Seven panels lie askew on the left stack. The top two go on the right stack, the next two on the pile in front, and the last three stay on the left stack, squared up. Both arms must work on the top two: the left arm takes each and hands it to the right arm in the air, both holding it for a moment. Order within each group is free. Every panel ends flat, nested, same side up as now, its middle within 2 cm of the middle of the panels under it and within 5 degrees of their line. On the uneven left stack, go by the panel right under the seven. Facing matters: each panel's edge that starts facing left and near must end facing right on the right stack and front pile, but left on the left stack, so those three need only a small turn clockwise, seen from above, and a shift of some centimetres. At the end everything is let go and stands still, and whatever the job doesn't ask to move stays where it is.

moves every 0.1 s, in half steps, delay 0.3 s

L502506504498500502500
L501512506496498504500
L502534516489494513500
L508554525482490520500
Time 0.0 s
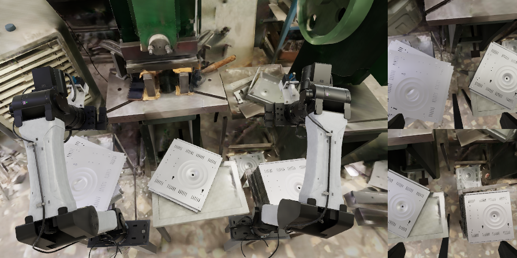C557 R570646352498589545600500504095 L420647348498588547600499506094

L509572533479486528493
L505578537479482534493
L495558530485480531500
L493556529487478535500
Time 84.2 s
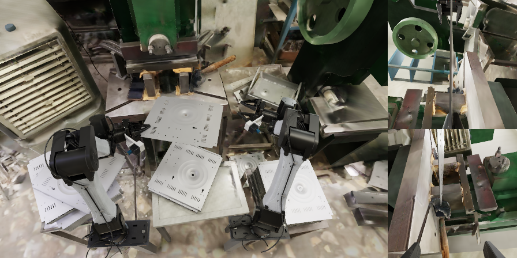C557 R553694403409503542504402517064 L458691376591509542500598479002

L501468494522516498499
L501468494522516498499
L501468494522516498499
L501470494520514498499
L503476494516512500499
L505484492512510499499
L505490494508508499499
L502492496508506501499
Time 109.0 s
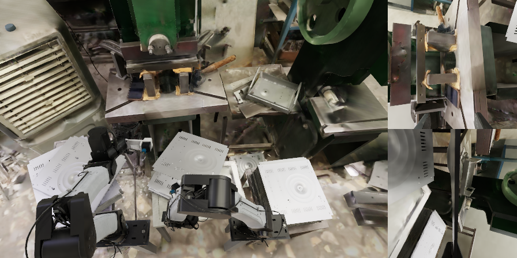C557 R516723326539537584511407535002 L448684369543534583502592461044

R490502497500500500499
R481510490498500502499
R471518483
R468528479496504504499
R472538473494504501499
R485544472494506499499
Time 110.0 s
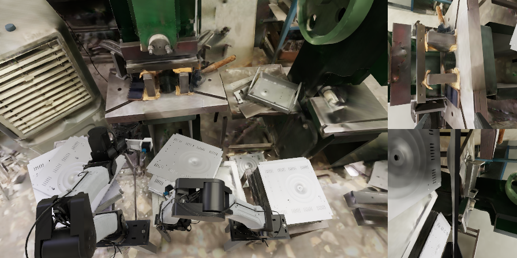C557 R509726324539539583514408537002 L448684369543534583502592461044

R506552478486498501509
R498568474479490508513
R497582470473482512505
R487592467468478517511
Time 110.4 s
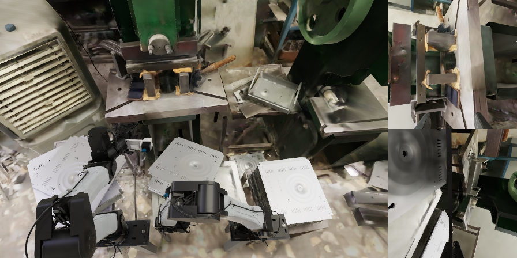C557 R509729323540540582514408538009 L448684369543534583502592461044

R473594465466476525508
R461592464465480527512
R457592464468484523509
R458582460470488519509
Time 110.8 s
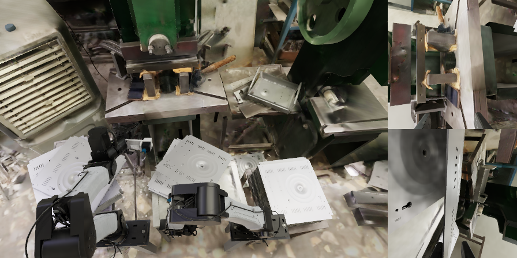C557 R512738321530548583515412545024 L448684369543534583502592461044

R464576454473490514505
R477568444475494506500
R484558438478496500500
R484546432480500500500
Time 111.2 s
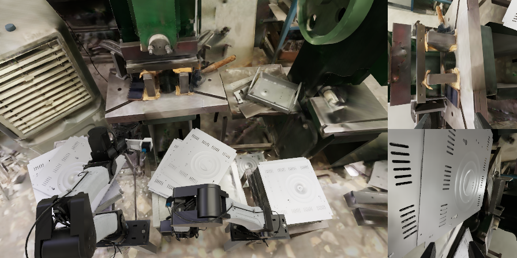C557 R506744318519556581521417552036 L448684369543534583502592461044

R492538431480504496500
R505520450478502494500
R515508471476500494500 L500502500500498500500
R526488504478494496506 L500506504498492500500
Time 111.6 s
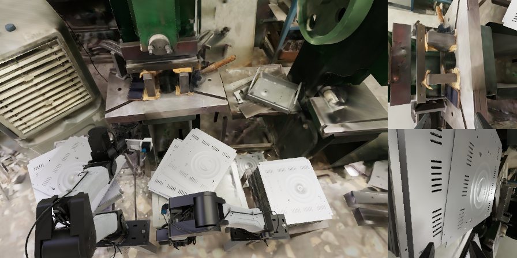C557 R500746311514559580522420556037 L448684369543534583502592461044

R516472526478486500506 L497508508496486500500
R505476533480486504500 L495510510496484502500
R494480540483480506500 L489514513494476501500
R490482543487476507500 L486518517492470503500
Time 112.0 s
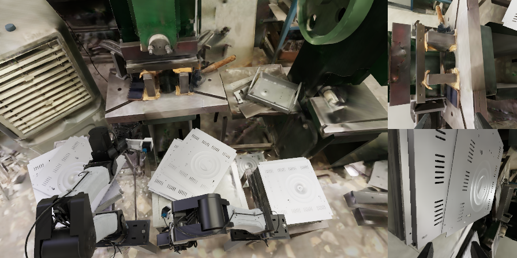C557 R504743311514561578519421558041 L449684370543535583502592461044

R493478550489474507500 L484518521492466503500
R485472557493472509509 L480518520492462503507
R474470562497468512509 L476516522494458503507
R470472563499464512505 L474512522496456504505
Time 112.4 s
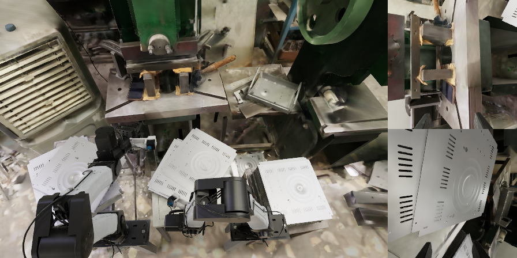C557 R510734321510564576517424562042 L450687371534540585505590456044

R464472567501462514505 L472510519496456504500
R453470570500458516505 L470506519498454504500
R443466571502456518500 L470506517498454504500
R435474548500460518500 L475504514498464502500
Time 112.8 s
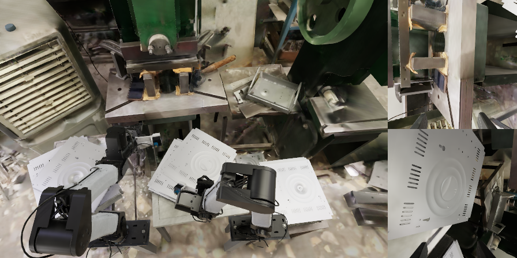C557 R515728332505563578514422562052 L449692373519545587511587452050

R433470550504456518505 L473508510498464502506
R438466558506454521505 L473510508496462504506
R447460571510452521500 L479516506496460504500
R443462555510456521500 L480512504496468504500
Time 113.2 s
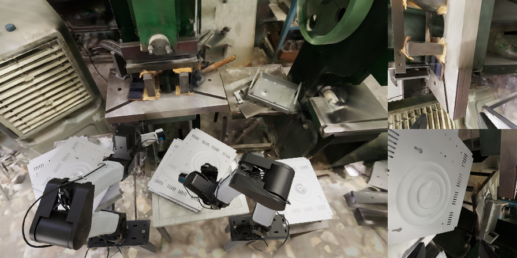C557 R515724343497561579510422561057 L447693375504547588517586453053

R437454554514450523500 L474514502496464504500
R444450561516446524500 L474514500496460504500
R453446570518446526500 L480518500496460504500
R461440575524442526506 L478524496495456506507
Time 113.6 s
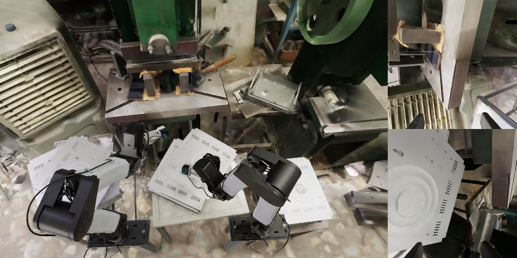C557 R516722352489560579506421561059 L446696376491550586522585453056

R457436570526436527506 L472526493495452508507
R454436564528436525500 L472524493497454508500
R458436564530434525500 L471524489497452508500
R462434565534430525500 L469526485497452508500
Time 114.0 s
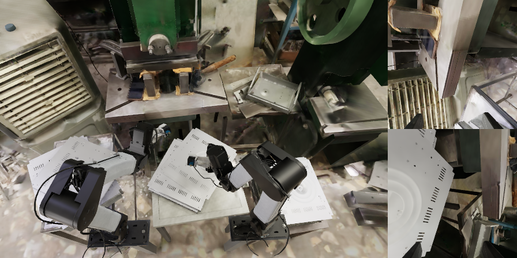C557 R521719363479558579505420560063 L446699377478553582528584453060

R467436557534434523500 L469524485497454508500
R473434554536432521500 L468528481499454510506
R477434548538430522500 L466530477499452510506
R482438544538432520500 L468530477499456510500
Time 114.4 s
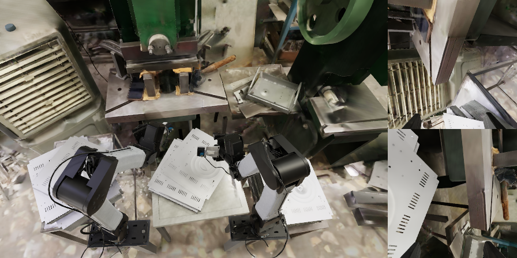C557 R527714376462550578504417555065 L445704376460554574535584458062

R492440541540434520500 L466530475499454512500
R493440535541430518500 L465532471501454514500
R495442530541434518500 L465530471501456514500
R504444526539434518500 L461536464499456516500
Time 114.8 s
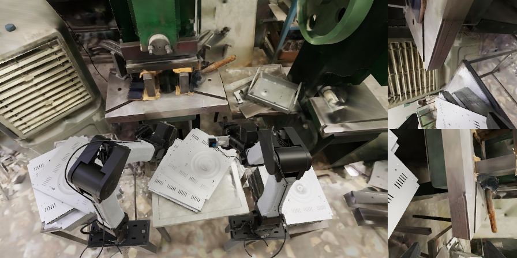C557 R532709387446539574502412548065 L443709375445554564541584464068

R508454519537434517500 L460536460498454518500
R507462511533438515500 L461530462500458518500
R516466505533438515500 L458536456500454520500
R518466502533434515500 L453540449498450522500
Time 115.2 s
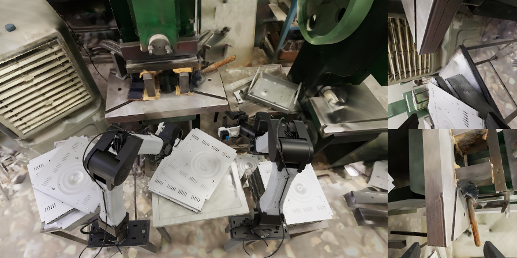C557 R539702397431525568502407536065 L441716374432553551546585472068

R505476492529444513500 L460526456498462520500
R507482487525448510500 L455526450496460522500
R504488478523448510500 L451524445496456524500
R509488487523454508500 L452534451496450526500
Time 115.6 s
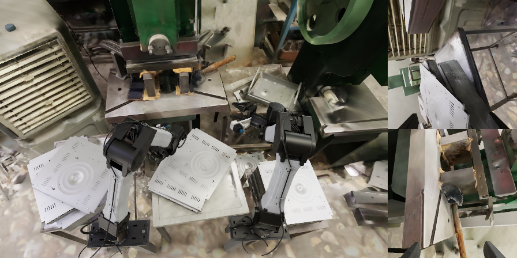C557 R546697404421515560503404527065 L439723371423551537548586482068

R511494487522462506500 L451536443493452528500
R504502478518468506500 L453518441490460523500
R492506477516472503500 L459506444490464521500
R488510477514474503500 L464500450488470519500
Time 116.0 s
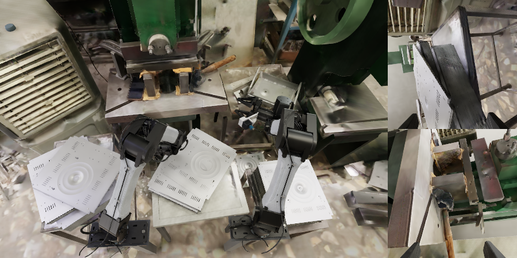C557 R551694407414509551503402521065 L437731368414547521547588494068

R488508479514476503500 L468502455488472519500
R490506481514478501500 L468502453484478519500
R490508481514478501500 L470498453482480516500
R490508479514478501500 L472496457482482516500
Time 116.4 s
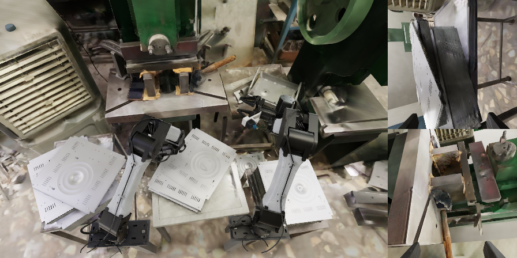C557 R552693408413507549504402520065 L434736364409542505542591505068

R490506479516478503500 L474496459482482516500
R488506479516478503500 L475494464483486514500
R488506479514478503500 L475492464481488514500
R486506477514478501500 L477488466481490514500
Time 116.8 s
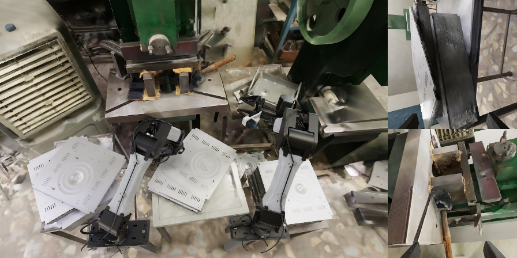C557 R553694408413507548503402521065 L433738362408540498539592509068

R486506477514478501500 L479486470481492512500
R486504477514478501500 L479486470481494512500
R486502477516478501500 L479484470479496512500
R486502479516478501500 L481484472479498512500
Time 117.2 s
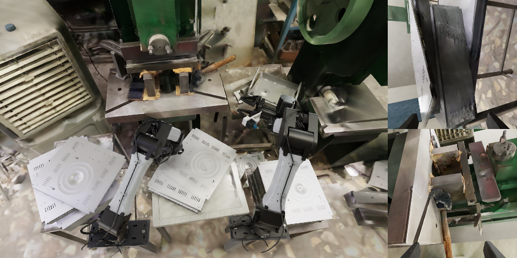C557 R553694408413507548504402521065 L432740360408538493537592512068

R488500479516478501500 L480484474479498512500
R488500479516478501500 L480484474479498510500
R488500479516478501500 L480484476481498510500
R486500479516478501500 L480486474479498510500
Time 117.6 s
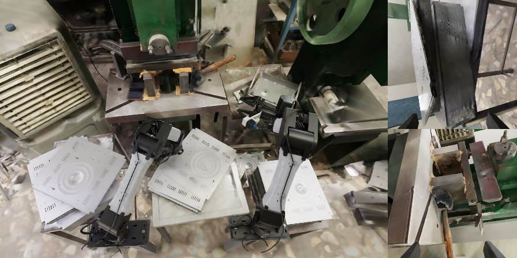C557 R553694408413507548504402521065 L432740360408537492536592512068

R486500479516478501500 L480486474479498510500
R488500479516478501500 L480484476479498510500
R488500479516478501500 L480484476479498510500
R488498479516478501500 L480484476479500510500
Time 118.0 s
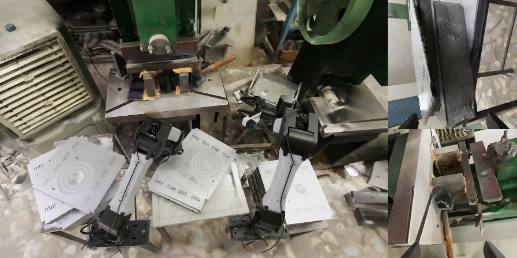C557 R553695408413507548504402521065 L432740360408537492536592512068

R486498479518478502500 L480484474479500510500
R488498479518478502500 L480486474479500510500
R488496479518478502500 L480484474479500510500
R488498479516478503500 L480484474479500510500
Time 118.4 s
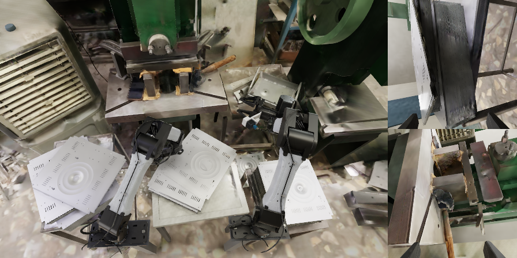C557 R553695408413508548503402522065 L432740360408538492536592512068

R488498479516478503500 L480484474479500510500
R488498479516478503500 L480484474479500510500
R486500477516478501500 L480484474479500510500
R486502477516478501500 L482486476481500510500
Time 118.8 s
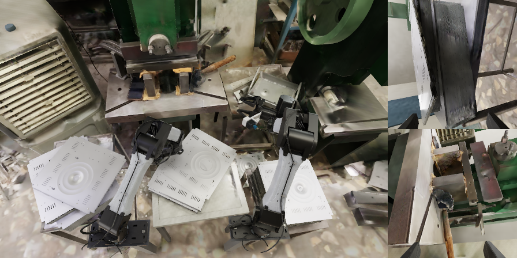C557 R553695408413507548503402521065 L432740360408538492536592512068

R488502477516478501500 L486488483483500508500
R488500479516480501500 L491492489489500507500
R488500479516480503500 L495494493491502505500
R488500479516480503500 L496494496494502503500
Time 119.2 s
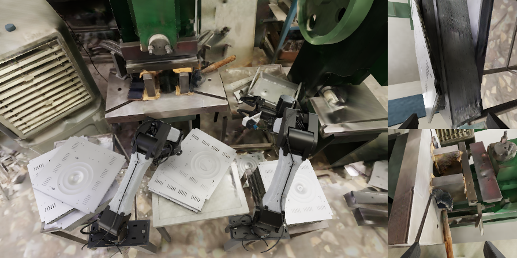C557 R553694408413507548503402521065 L430739358407535490534593508068

R486502477514478501500 L496496496496502504500
R486508475512478501500 L496496498496502504500
R486508475512478501500 L496496498496502504500
R486502477516478501500 L496496496496502504500
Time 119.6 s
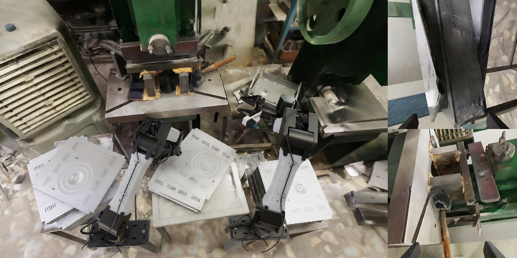C557 R553693408413506548504402519065 L430738357407534489534594506068

R488498479516480501500 L496496496496502504500
R488498479518480502500 L496496496496502504500
R488498479518480502500 L496496498496502504500
R488500481514482503500 L496496498496502504500
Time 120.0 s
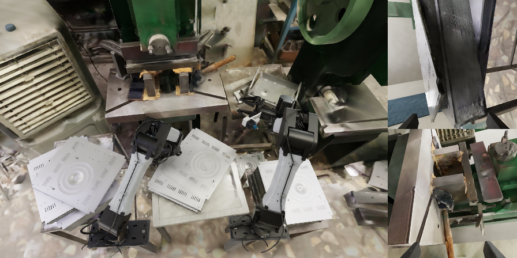C557 R553695408413508548503402522065 L430738357407534489534594506068

R488504483508484505500 L496496498
R491512487497494506500 L496496498
R493520493487502509500 L496496498
R494526497479510510500 L496496498
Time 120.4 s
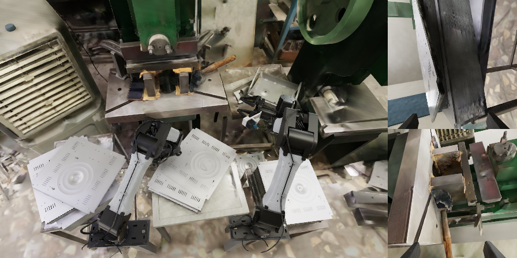C557 R553694408413507548503402520065 L430738357407534489533594506068

R496524504477514512500 L496496498
R497520506475518512506 L496496498
R497514508475520514506 L498496498
R497510510475522514505
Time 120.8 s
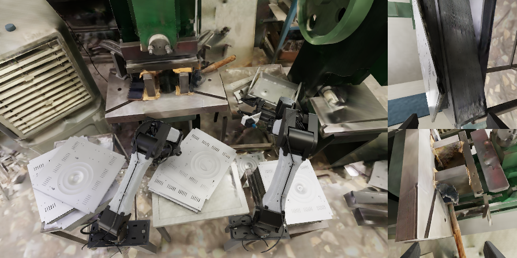C557 R554698409417511555509406532065 L430738357407534488533594506068

R495502512476522516500
R489500511478522516500
R487502511476522516500
R485504511476522518500
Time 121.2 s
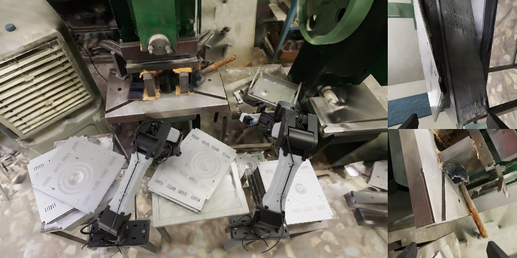C557 R558705411429520568524417550072 L430738357406533488533594505068

R487504511476522518500
R487506511476524520506
R485508509476524520506
R483510508476524520505
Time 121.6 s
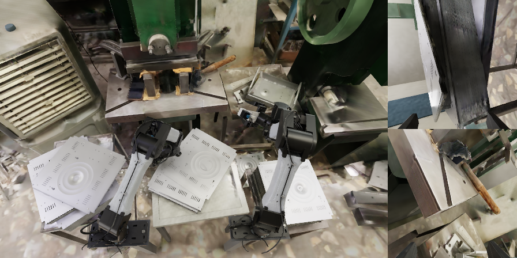C557 R560709413442530576540429558072 L429738357406532489532595504068

R481510510476524520500
R481510510476526520500
R481512508476526522500
R479510508476526522500
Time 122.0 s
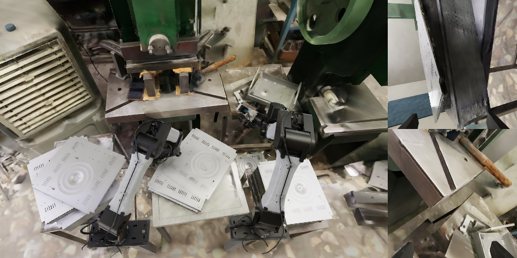C557 R561714414455541579557444561079 L429738357406532489532595504068

R479510510478526522500
R479510512478528522506
R478506516480528522506
R478502518482528522500
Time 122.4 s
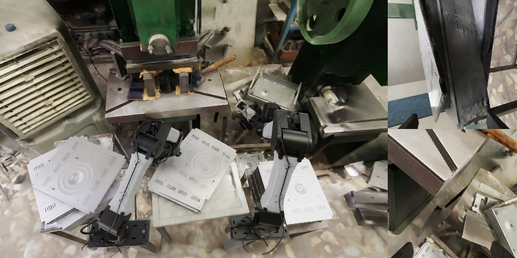C557 R562720413468554578572461557079 L429738357406532489532595504068

R478504518482530524500
R477508514480530524500
R475512512480530524500
R475516508480530524500
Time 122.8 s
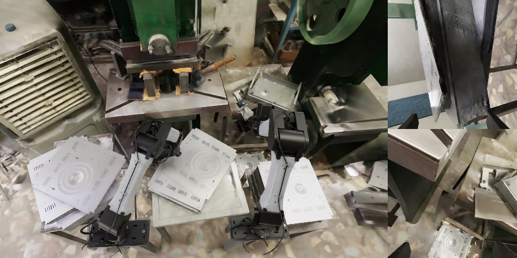C557 R563725412479565573584474548084 L429738357406532489532595504068

R476522502478530522500
R476526498476532522500
R474532496476532522500
R472536495476532524500
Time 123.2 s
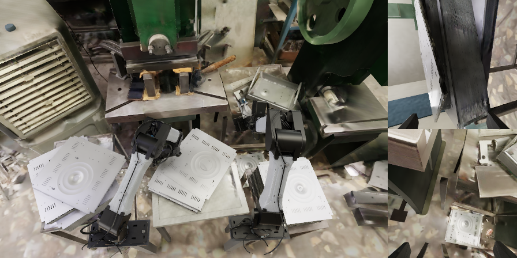C557 R563728410489575565594487531084 L429738357406532489532595504068

R468542495474534524500
R462548494473534526500
R454552494471534527500
R446554495471536529500
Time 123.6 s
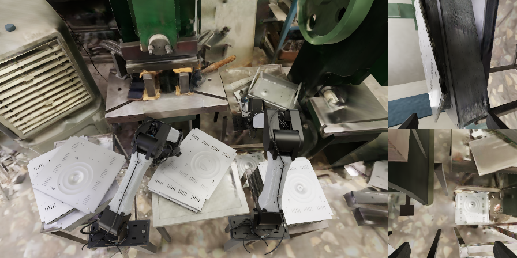C557 R564731407499585553600496508084 L429738357406532489532595504068

R440554496471536529500
R432556498471536529500
R424558495469538529500
R418562494469538527500
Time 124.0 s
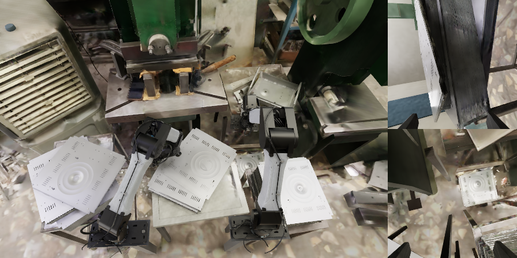C557 R562735405503592540599502489084 L429738357406532489532595504068

R418564492469536527500
R429556491476526524500
R435552490478522522500
R438548492482518520500
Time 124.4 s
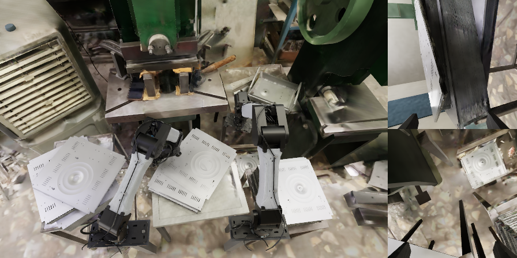C557 R555739405503597525594506467084 L429738357406532489532595504068

R438546498486514519500
R438544498488510519500
R444542499490506519500
R448540501492504519500
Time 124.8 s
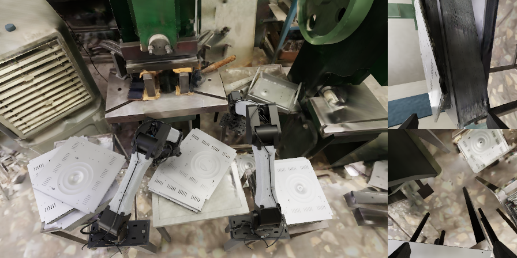C557 R550743403503599514588504453084 L429738357406532489532595504068

R448540501492504519500
R444540501492504519500
R444540501494500520500
R446538501496498520500
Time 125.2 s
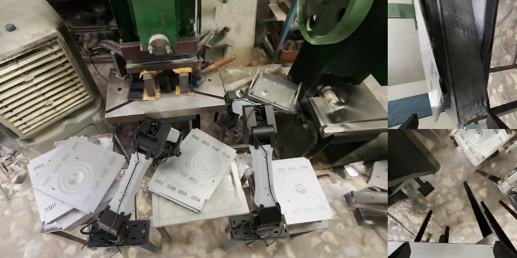C557 R548744403503599509584502446084 L429738357406532489532595504068

R448538501496498518500
R451536505498496518500
R453536508500494518500
R455534506500492518500
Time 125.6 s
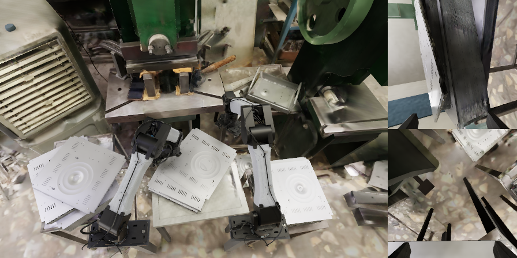C557 R546745402503600506582501442084 L429738357406532489532595504068

R457534508500492518500
R457534508500492518500
R457534508500492518500
R457534508500492518500
R457534508502492518500
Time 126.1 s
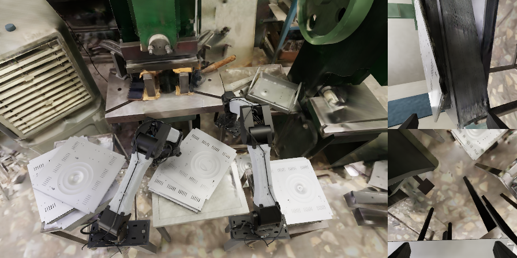C557 R545745402503600505581500442084 L429738357406532489532595504068

R457534508502492518500
R457534508502492518500
R457534508502492518500
R457534508502492518500
R457534508502492518500
R461532506500494516500
R469522507501494514500
R479506508503496510500
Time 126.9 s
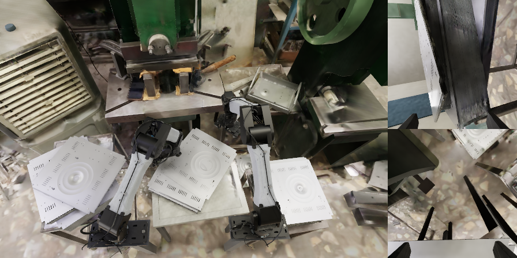C557 R544746402502600505581501442084 L429738357406532489532595504068

R487494513505498509500
R489492513505498507500
R491492511503498506500
R491492509503498506500
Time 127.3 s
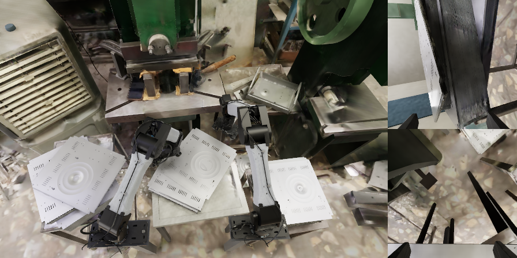C557 R541750401498600504582504443084 L429738357406532489532595504068

R491494509503498506500
R491492509503498506500
R491494509504498504500
R491494507
R493494507
R496498504500496504500
R498504500498496502500
R503518494496496500500
R507534489494496495500
R507550485494496495500
R507558489494496495500
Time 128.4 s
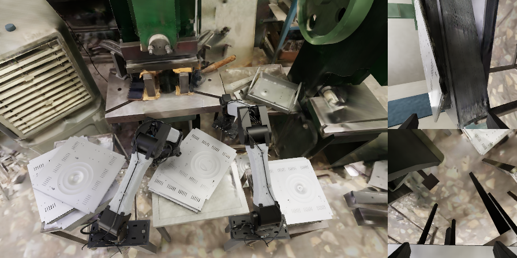C557 R541751402498600505582505443084 L429738357406532489532595504068

R503552492
R498544496
R490522495504494500500
R481508492504494500500
